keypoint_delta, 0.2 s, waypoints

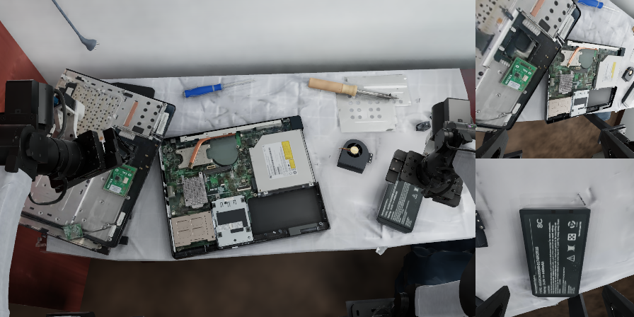R 365 897 284, 0 100 1, 91 1 -41, 94. L -232 751 282, 37 90 25, 88 -42 21, 93. Camera 969, 0 93 36, 100 0 0

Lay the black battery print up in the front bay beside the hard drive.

R499529502497500506506501504 L500500500504498501496502499
